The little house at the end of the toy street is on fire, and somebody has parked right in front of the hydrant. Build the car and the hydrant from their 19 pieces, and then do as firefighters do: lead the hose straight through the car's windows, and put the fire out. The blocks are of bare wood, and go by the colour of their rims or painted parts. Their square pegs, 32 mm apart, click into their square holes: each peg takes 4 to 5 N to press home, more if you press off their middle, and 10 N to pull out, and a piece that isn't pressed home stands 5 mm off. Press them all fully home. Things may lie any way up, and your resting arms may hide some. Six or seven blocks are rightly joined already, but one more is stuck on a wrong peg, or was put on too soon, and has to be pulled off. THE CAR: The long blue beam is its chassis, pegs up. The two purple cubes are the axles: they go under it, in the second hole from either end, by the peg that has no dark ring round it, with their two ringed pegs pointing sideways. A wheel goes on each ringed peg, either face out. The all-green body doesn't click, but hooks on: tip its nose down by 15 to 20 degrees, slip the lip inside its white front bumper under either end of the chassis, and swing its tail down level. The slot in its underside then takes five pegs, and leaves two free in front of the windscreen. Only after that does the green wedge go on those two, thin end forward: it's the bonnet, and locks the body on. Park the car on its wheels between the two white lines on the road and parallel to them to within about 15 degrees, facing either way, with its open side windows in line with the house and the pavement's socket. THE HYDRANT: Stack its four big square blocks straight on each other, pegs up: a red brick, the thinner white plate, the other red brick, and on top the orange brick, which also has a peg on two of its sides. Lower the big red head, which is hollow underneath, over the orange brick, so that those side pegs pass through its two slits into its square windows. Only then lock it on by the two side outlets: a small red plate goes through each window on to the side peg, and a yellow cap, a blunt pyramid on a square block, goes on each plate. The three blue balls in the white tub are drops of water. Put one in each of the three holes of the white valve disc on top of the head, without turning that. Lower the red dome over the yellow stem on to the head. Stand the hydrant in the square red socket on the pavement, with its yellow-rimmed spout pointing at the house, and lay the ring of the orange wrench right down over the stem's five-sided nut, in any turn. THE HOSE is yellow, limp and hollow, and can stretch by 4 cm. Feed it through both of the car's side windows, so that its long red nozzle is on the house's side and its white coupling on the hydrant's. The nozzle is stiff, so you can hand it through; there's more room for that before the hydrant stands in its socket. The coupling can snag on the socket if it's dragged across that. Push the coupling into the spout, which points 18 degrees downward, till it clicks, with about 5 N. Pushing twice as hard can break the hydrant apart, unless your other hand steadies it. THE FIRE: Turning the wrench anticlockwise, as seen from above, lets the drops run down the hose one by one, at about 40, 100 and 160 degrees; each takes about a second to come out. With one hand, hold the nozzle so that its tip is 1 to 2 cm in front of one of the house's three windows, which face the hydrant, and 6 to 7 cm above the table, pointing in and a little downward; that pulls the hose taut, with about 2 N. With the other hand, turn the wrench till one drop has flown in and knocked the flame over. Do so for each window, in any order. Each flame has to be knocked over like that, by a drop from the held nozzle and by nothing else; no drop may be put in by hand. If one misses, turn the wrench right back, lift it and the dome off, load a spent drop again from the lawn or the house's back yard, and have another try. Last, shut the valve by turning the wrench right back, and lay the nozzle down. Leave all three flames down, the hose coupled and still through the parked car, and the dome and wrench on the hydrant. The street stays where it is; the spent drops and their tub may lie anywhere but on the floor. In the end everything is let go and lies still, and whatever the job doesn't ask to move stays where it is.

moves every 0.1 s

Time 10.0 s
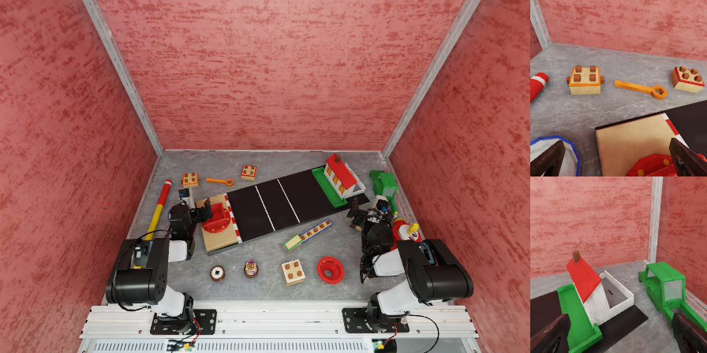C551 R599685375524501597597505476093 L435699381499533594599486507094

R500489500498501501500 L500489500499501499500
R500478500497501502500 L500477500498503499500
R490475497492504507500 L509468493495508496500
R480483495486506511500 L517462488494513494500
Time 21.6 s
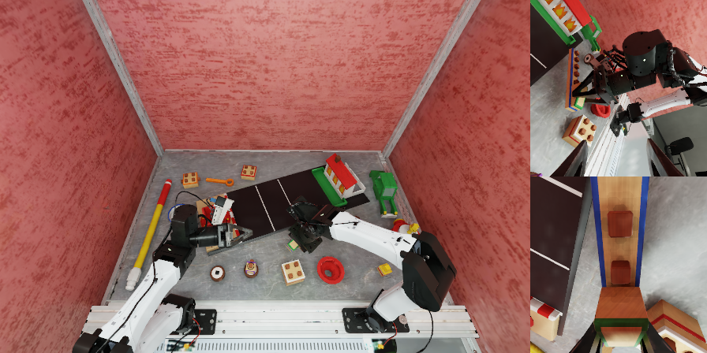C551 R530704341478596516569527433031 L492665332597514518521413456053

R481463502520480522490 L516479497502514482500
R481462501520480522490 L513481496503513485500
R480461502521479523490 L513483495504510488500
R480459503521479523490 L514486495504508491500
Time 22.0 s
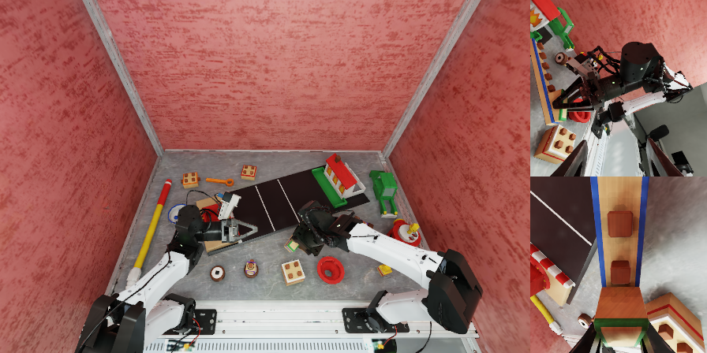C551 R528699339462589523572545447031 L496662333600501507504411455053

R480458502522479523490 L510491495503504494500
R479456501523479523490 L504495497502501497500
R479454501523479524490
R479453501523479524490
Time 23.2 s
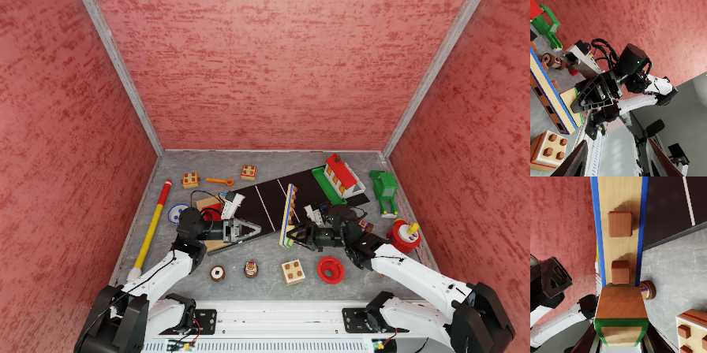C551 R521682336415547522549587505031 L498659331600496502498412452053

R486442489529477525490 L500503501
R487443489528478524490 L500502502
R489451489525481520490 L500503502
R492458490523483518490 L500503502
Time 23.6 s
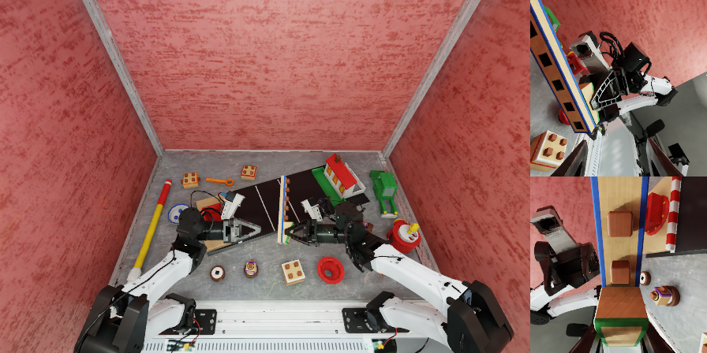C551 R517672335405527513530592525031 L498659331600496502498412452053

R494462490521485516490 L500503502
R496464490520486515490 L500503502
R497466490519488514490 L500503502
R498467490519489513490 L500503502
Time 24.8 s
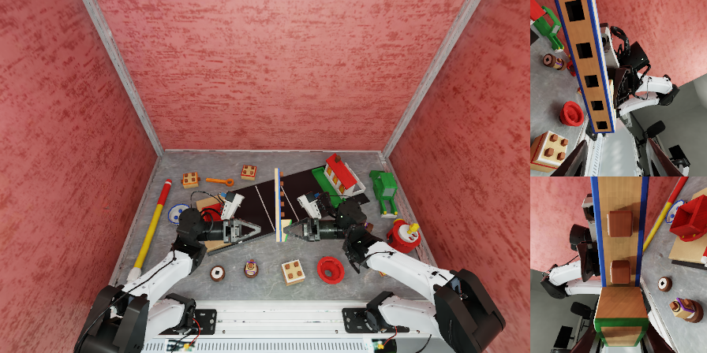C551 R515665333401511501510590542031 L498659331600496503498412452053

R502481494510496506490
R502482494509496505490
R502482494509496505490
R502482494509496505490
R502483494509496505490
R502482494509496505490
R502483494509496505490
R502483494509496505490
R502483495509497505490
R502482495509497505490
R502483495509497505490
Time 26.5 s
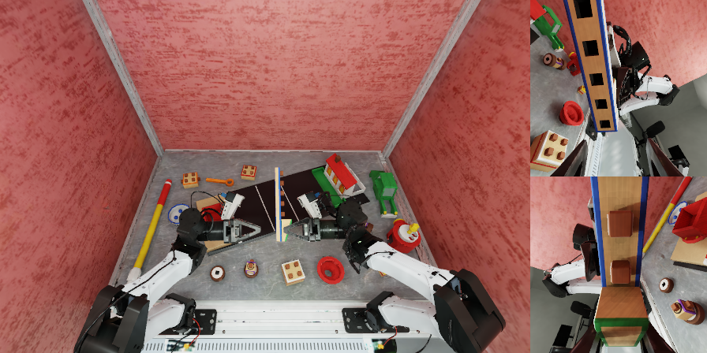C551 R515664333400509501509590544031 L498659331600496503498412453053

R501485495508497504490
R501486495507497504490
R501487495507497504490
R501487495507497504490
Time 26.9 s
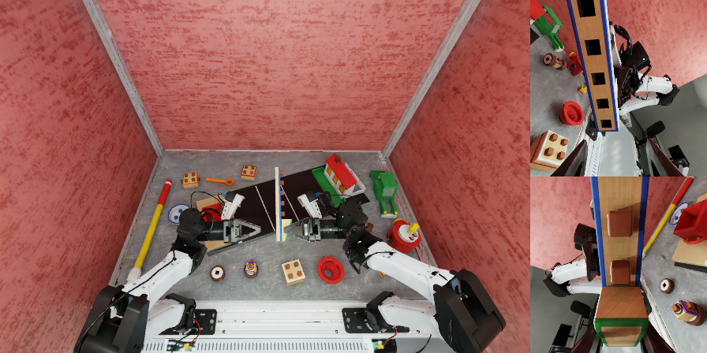C551 R515663333400509501508589544031 L498659331600496503498412453053

R501487495507497504490
R502487495506497503490
R502488495506497503490
R501489496506498503490
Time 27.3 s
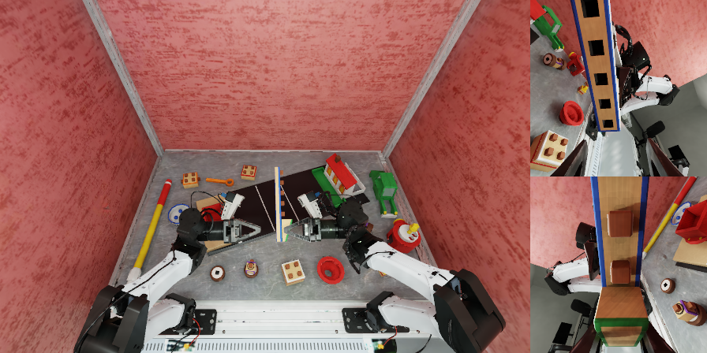C551 R515663332400508500507589545031 L498659331600496503498412453053

R501489497506498503490
R501489497506499503490
R501489497506499503490
R501490497505499503490
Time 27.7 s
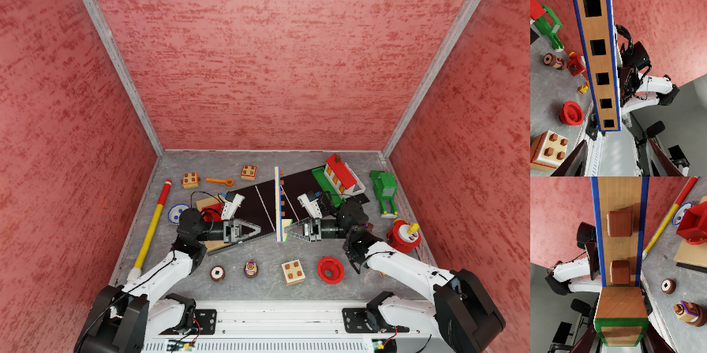C551 R515663332400508500507589545031 L498659331600496503498412453053

R501490497505499503490
R501490497505499502490
R501490497505499502490
R501491497505499502490
R501491497505499502490
R501491497505499502490
R501490497505499502490
R501490497505499502490
R501491497505499502490
R501491497504499502490
R501491497504499502490
R501492497504499502490
R501492497504499502490
R501491497504499502490
R501491497504499502490
R501492497504499502490
R501492497504499502490
R501491497504499502490
R501492497504499502490 L506503501499500499500
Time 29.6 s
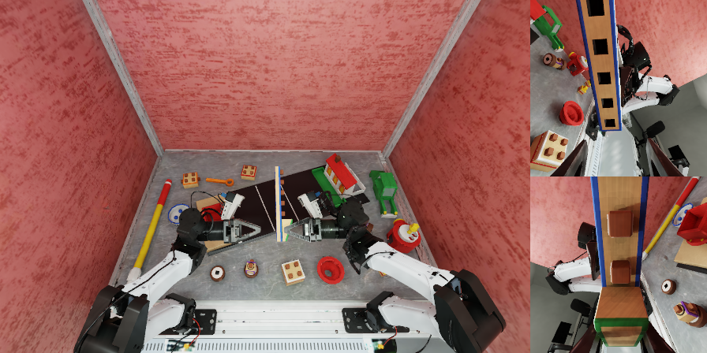C551 R515662332400507500506589546031 L498659331600496503498412453052

R501492497504499502490 L513506501497500499500
R501492497504499502490 L519507503496500498500
R501491497504499502490 L521506505497499498500
R501492497504499502490 L515502506499497498500
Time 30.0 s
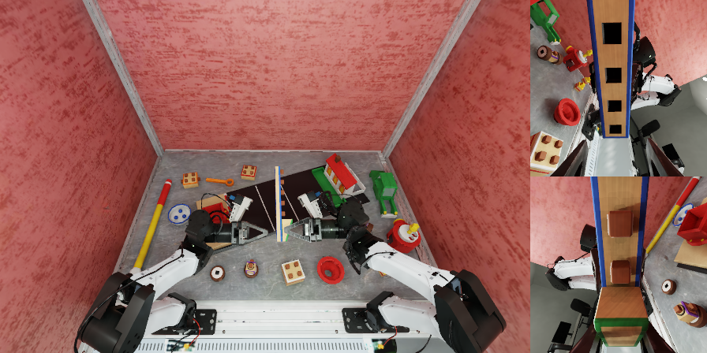C551 R515662332400507500506588546031 L504662330600496500497410457052

R501492498504499502490 L514498506500497498500
R500493498504499502490 L513495507501497498500
R500494498503499501490 L513496506
R501494499503499501490 L512494507502498499500
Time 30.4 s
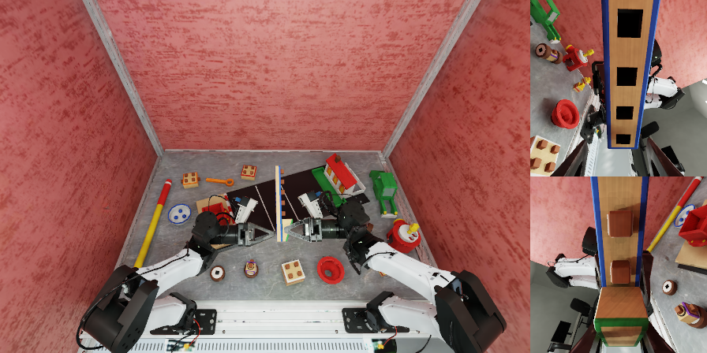C551 R515662332400506499505588547031 L508664330600496501497409459052

R500494498503499501490 L511491508503498498500
R500494499503499501490 L511490508503498498500
R500494499503499501490 L508492508503498499500
R500494499503499501490 L508492507503498499500
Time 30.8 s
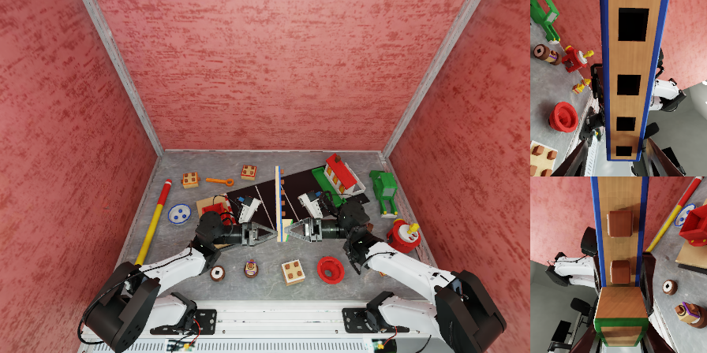C551 R515662332400506499505588547031 L511663330600496502497409459052

R500494499503499501490 L509491507503498498500
R500495499503500501490 L508493506503499499500
R500495499503500501490 L506494507503499499500
R500495499503500501490 L503493507503499499500
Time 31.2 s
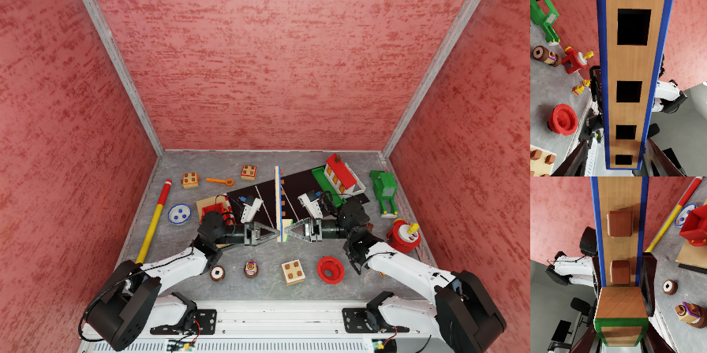C551 R515661331400506499505588547031 L512663330600496502497409459052

R500495499503500501490 L503493506503499499500
R500495500503500501490 L503494506503499499500
R500495500 L503494506503499499500
R500495500 L503494505503499499500
R500495500 L503494505503500499500
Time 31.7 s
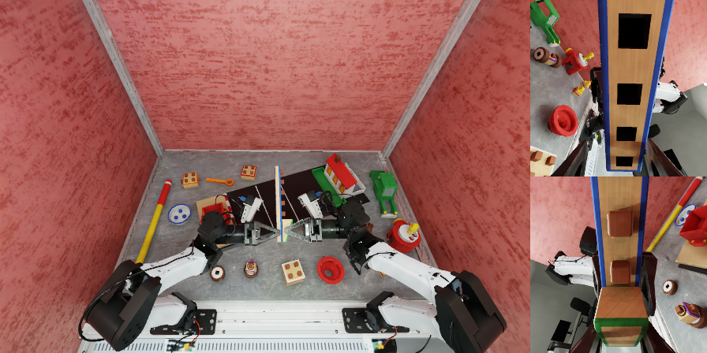C551 R515661331400506499505588548031 L512663331600496503498409459052

R500495500 L503494505503500499500
R500495500 L502494505503500499500
R500495500 L502493505503500499500
R500495500 L502493505503500499500
R500496500 L502493505503500499500
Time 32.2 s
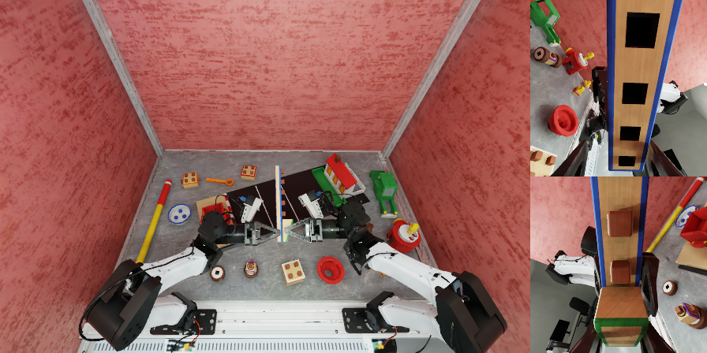C551 R515661331400506499505587549031 L512663331600496503498409459052

R500497500 L502493505503500499500
R500497500 L502493505503500499500
R500497500 L502495503
R500497500 L501498501
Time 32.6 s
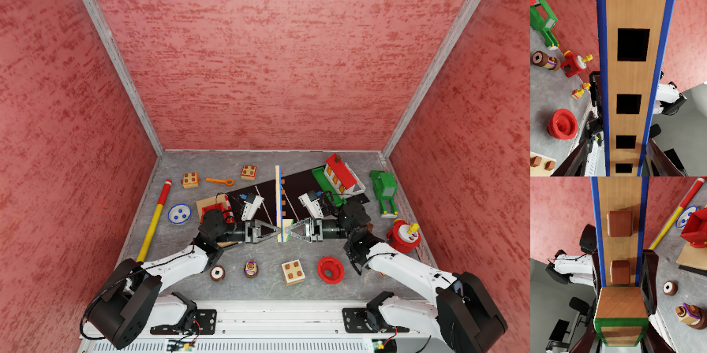C551 R515661331400506499505587549031 L513662332600495503497410457052

R500498501
hold
hold
R500498501
R500498501
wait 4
L501494498502499500500
L502487495504499501500
L502490496504499501500
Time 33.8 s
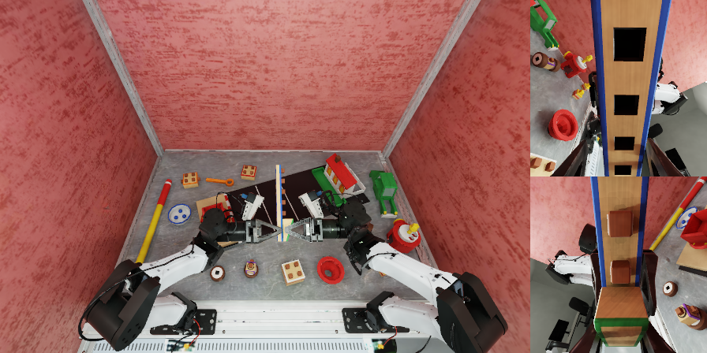C551 R515660331400506499504587549031 L513661332600496503497410456052

L500494497503499501500
L499502500
L499506501
L499505501
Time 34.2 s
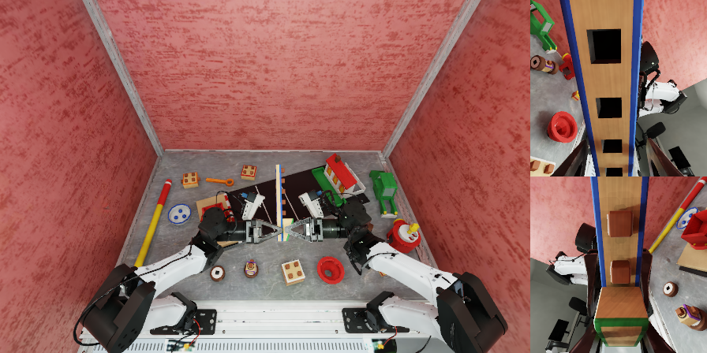C551 R515660331400505499504587550031 L514659331600496502497412452052

L499504501
L499504500
L499504500
L499504500
L499504500
L499504500
L499504500
L499504500
L500504500
L500504500
L499504499
L499504500
L499504499
L500504499
L500504499
L499504499
L499504500
L499504499
L500503499
L500503499
L499504499
L499504500
L499503499
L499503499
L500503499499500500460
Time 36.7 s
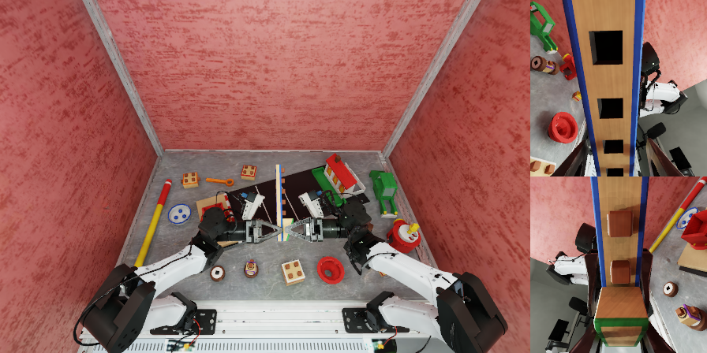C551 R515660331400505499504587550031 L514659331600496503498412452043

L500503499499500500460
L499503499499500500467
L499502499500500500470
L499502499500500500470
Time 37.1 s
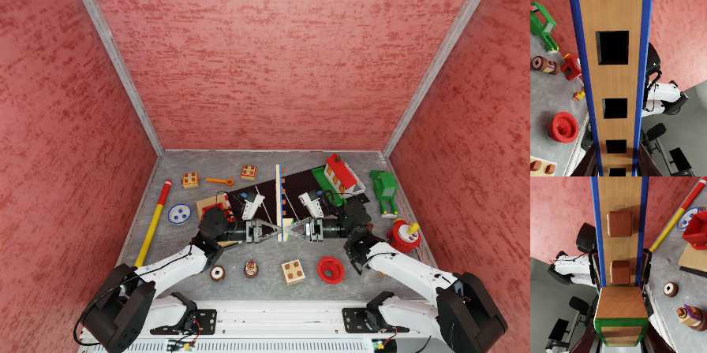C551 R515660331400505499504587550031 L514659331600496503498412453031

L500502498500500500470
L499502498
L499502498
L499502499
L499502499
L499502499
L499502499
L499502499
L499502499
L499502499
L499502498
L499502499
L499502499
L499502499
L500502498
L500502498
L500502499
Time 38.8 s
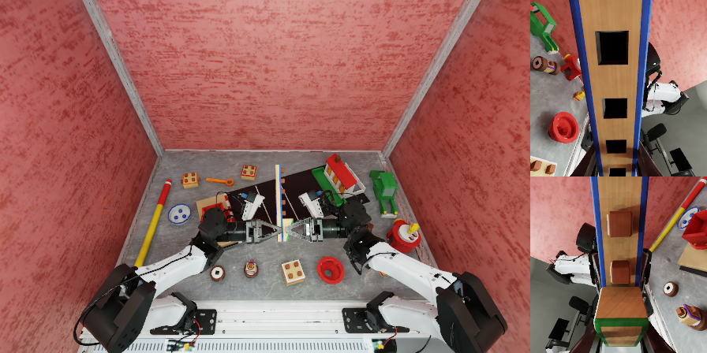C551 R515660331400506498504587550031 L514659331600496504498412452031

L499501499
hold
hold
L500501499
L500501499
L500501499
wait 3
R500499501 L499501500
R501499502 L499500501
R503498504500501500490 L497501503500499500490
R505498506500503500490 L495501505500497500490
R507498508500504501490 L493501507500496500490
R509498510501505501490 L492502508500496500490
R510497510501505501490 L490502509500495500490
R511497511501505501490 L489502510500495500490
R512496511501507498490 L489501511500493503490
R512496512502509495490 L488501511500491506490
R512495512502506495490 L488500511500494506490
R512496513501503496490 L489502512500498505490
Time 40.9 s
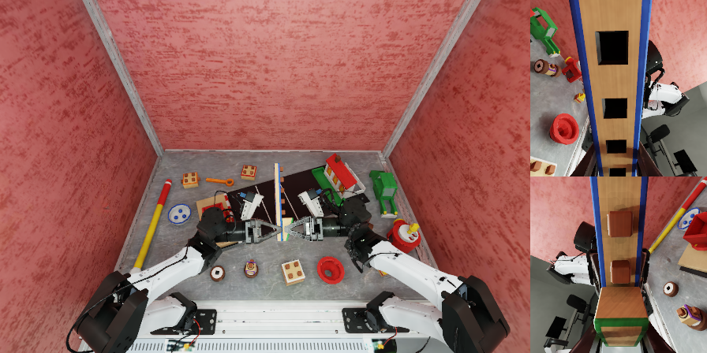C551 R515657331400507498505585552031 L513657331600497505500413450031

R513506514498504503490 L491510513498499499490
R513511513497504509490 L491515512496499493490
R514509511497507509490 L490514510496496493490
R513497509501509508490 L489501508500492493490
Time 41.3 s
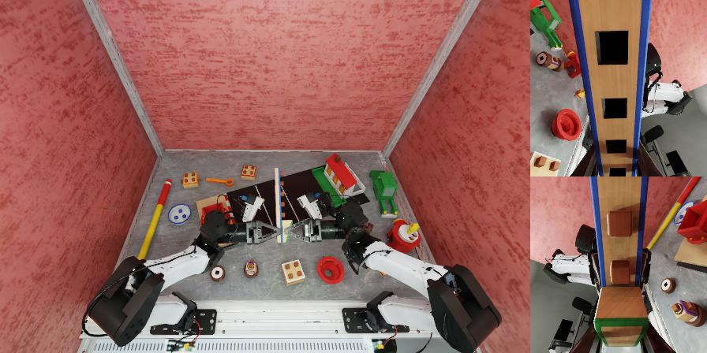C551 R515664332400505498504589546031 L513663332600495504498410456031

R513482509506508504490 L488487508504493497490
R512482510506506500490 L489487509505495502490
R512485510505506499490 L489490509504496503490
R511489511504506499490 L490494510503496503490
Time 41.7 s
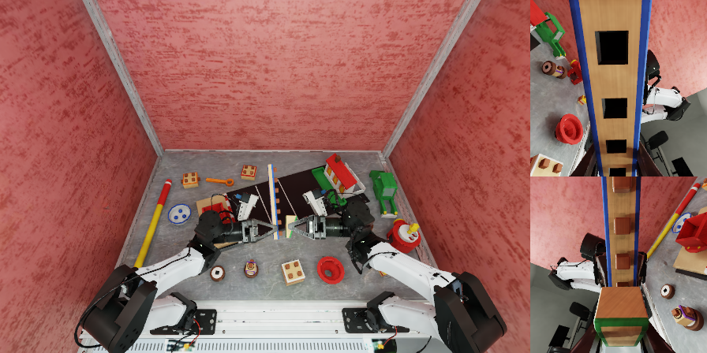C551 R518660335400504503505587549031 L510661334599495510501411454031

R503496503503502499490 L499496504
R500502500 L502494502
L502490502503501499490
L502488501504501498490
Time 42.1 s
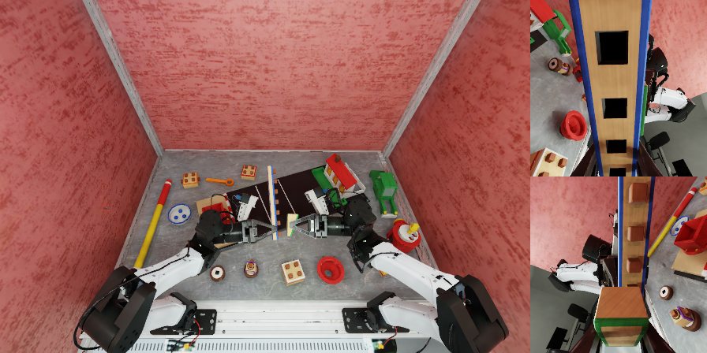C551 R519659335400505504506587548031 L510663334599498510503410456031

L501487502504501498490
L501487502504501498490
L502487501504501498490
L502487501504501498490
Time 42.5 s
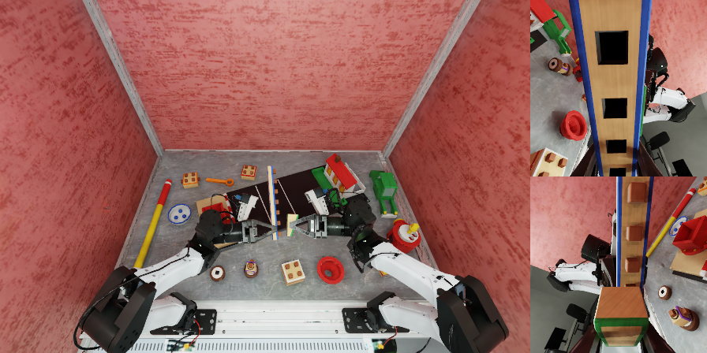C551 R519660335400505505507587549031 L510663334599498510503410456031

L501487501504501498490
L501487502504501498490
L501487502504501498490
L502487501504501498490
L502487501504501498490
L501487502504501498490
L501487502504501498490
L502487502504501498490
L502487502504501498490
L502487502504501498490
L502487502504501498490
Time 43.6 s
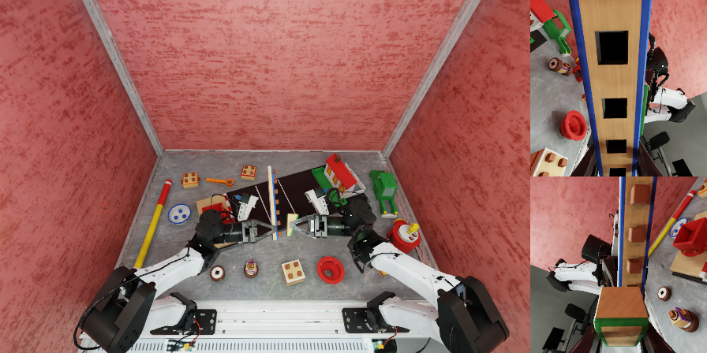C551 R519659335400505505507586550031 L510663334599498510503410456031

L501487502504501498490
L501488501504501498490
L501492501503500499490
L500494501
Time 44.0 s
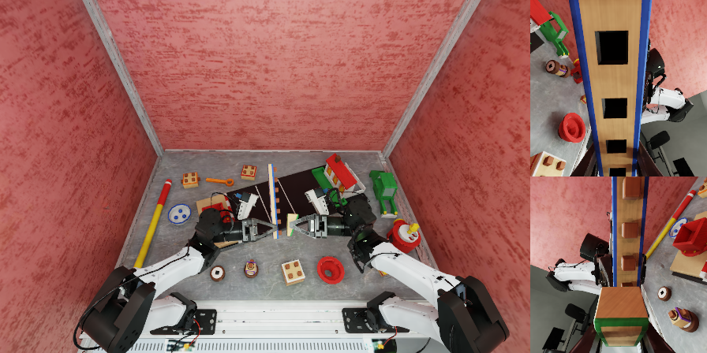C551 R519659335400505505507586550031 L510662334599497510502411454031

L500494501
R508503501499503498490 L500494501
R517506502497505495490 L500494501
R521516507496510490490 L500494501
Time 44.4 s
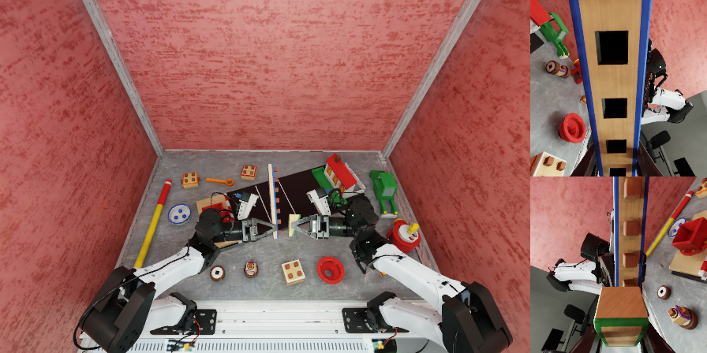C551 R520659334400506506508586550031 L510662334599497510502411454031

R522528511494513485490 L500495501
R519539514491514481490 L500496500
R519545516490515478490 L500497500
R520546516491514475490 L500497500
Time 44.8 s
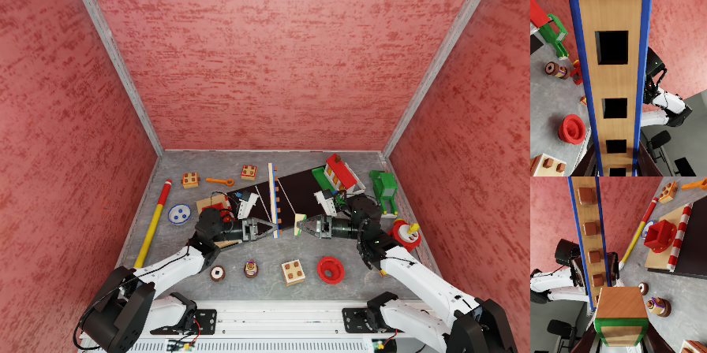C551 R526666339405523520529585543031 L510661334599497510502412453031

R521546514492513474490 L500498500
R521544513492511473490 L500498500
R521546512492510472490 L500498500
R522548512491508471490 L500498500
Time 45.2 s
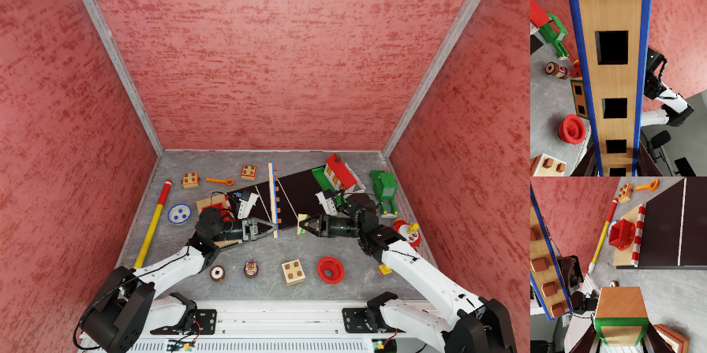C551 R530673343414542528550578536031 L510661334599497510502412453031

R522547510491506471490 L500498500
R522545509491504470490 L500498500
R522543507492502471490 L500498499
R522542506492500471490 L500498499
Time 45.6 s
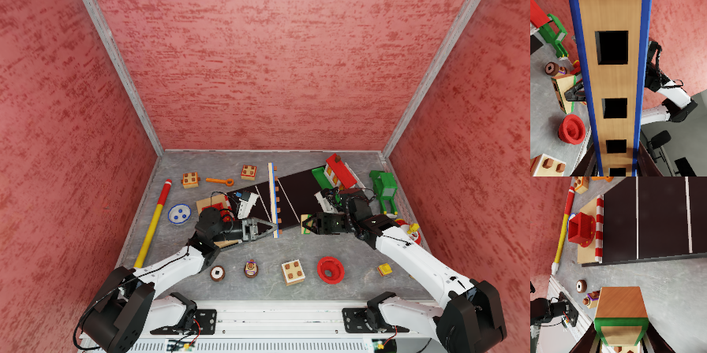C551 R536684348432568530574561528031 L510660334599497510502412453031

R521541504491498471490
R521540503490496471490
R521538502490495471490
R522538500490494472490
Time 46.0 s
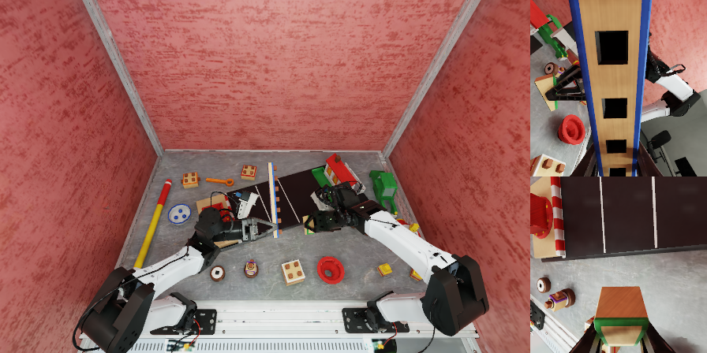C551 R541693352452584524587542527031 L510660334599497510502412453031

R522537499489493472490
R522536499488492472490
R522535499488491472490
R523534497487490473490
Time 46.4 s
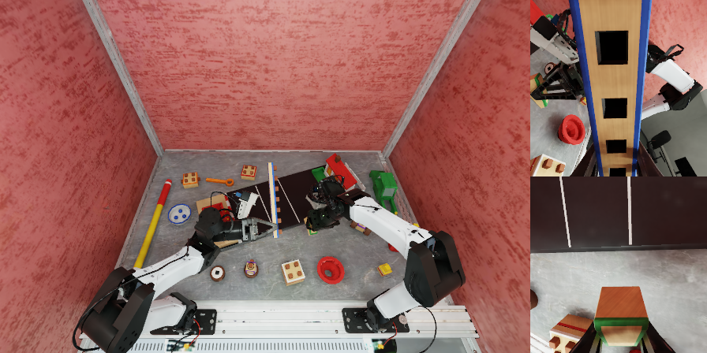C551 R545701355473595515592521532031 L510660334599497510502412453031

R523533495486490474490
R522531493486490476490
R520529492487490478490
R518527490488492481490
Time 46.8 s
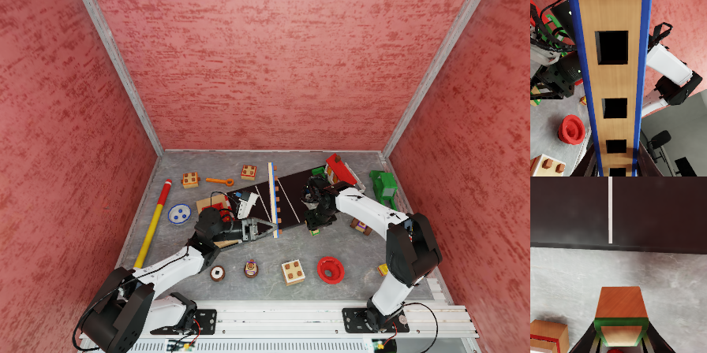C551 R548708358491599506592506539031 L510660334599497510502412453031

R517525489489493484490
R514526488490496489490
R512526488492497492490
R510525489493499494490
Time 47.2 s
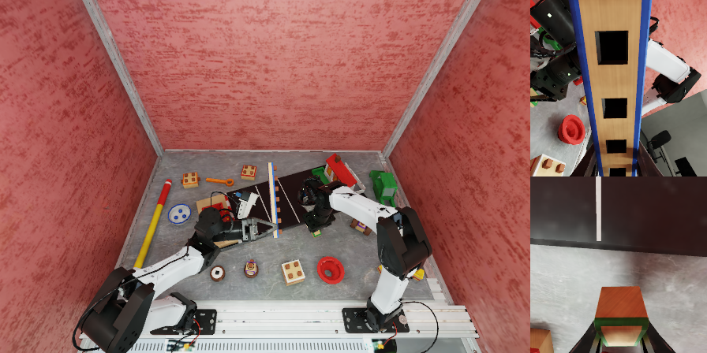C551 R550712358499600503590500543031 L510660334599497510502412453031

R509524488493499495490
R508525487493499496490
R508525487492499496490
R508524486493500496490
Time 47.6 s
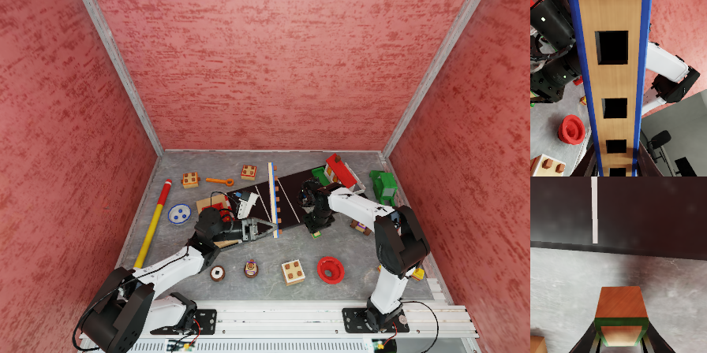C551 R550715358500600503590499543031 L510660334599497510502412453031

R508522487493500496490
R508521486493500496490
R508520486493500496490
R509522485492500496490
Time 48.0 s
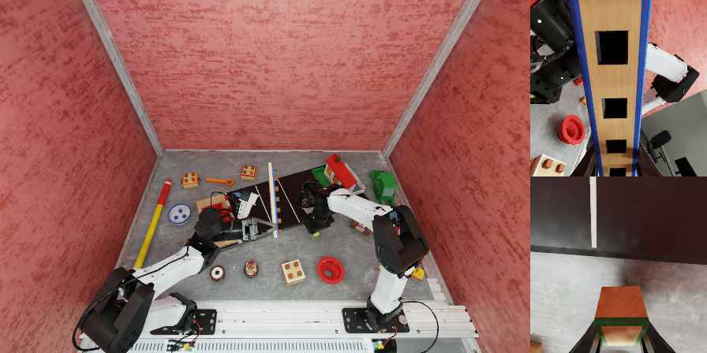C551 R550716358499600503590499544031 L510660334599497510502412453031

R509521485492500496490
R509519485492500496490
R509517485492500496490
R509517485492500496490
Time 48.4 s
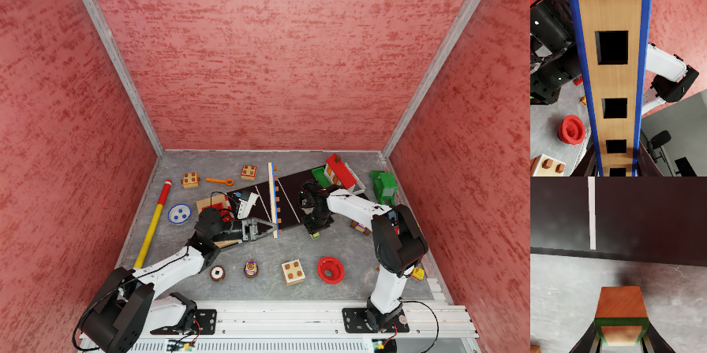C551 R550717358499600503590499544031 L510660334599497510502412453031

R509517484492500496490
R509517484492500496490
R509517484492500496490
R509516484492500496490
R509516484492500496490
R508514486493500496490
R507510489494500497490
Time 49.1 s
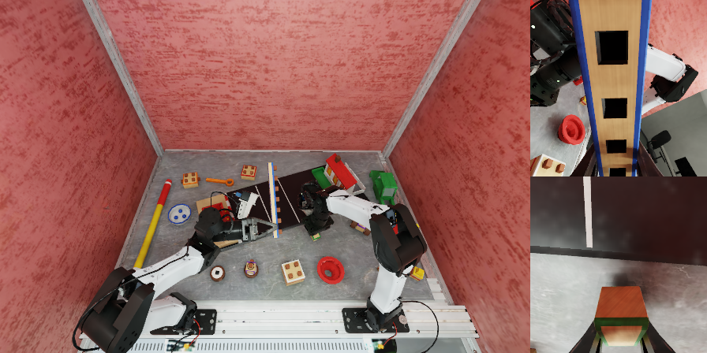C551 R550719358500600502590499544031 L510660334599497510502412453031

R507510489494500497490
R507510489494500497490
R507510489494500497490
R507509489494500497490
R507509489494500497490
R506508489495500497490
R506506490495500498490
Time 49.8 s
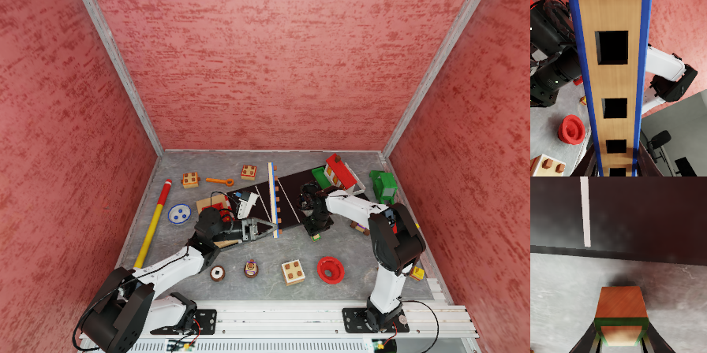C551 R550719357501600501590499544031 L510660334599497510502412453031

R506506490496500498490
R505506491496500498490
R505506491496500498490
R505504493496500498490
R505504493496500498490
R505504493496500498490
R504504493496500498490
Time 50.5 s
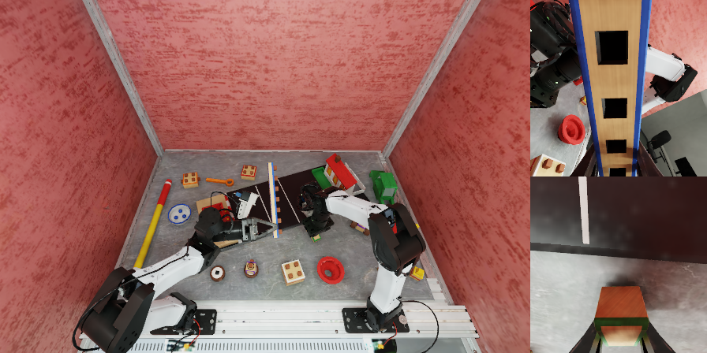C551 R551720356501600500590499544031 L510660334599497510502412453031

R502502496498500499490
R499499501500500500490
R499498502501500501521
R499498502501500501521
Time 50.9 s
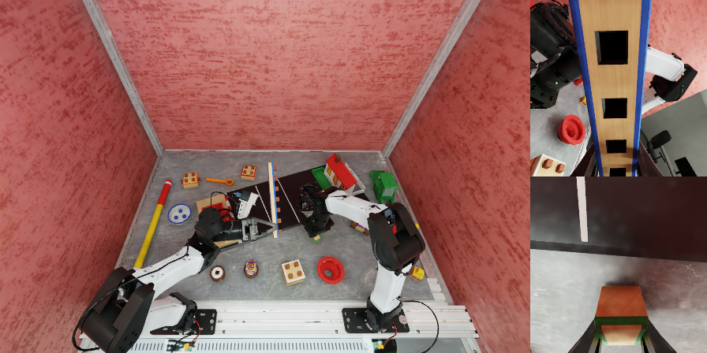C551 R551720356502600499590499544032 L510660334599497510502412453031

R499498502501500501519
R499498502
R499498502
R499498501
R499498501
R499498501
R499498500
R499498500
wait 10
R500487500500500501500 L509494501501503497490
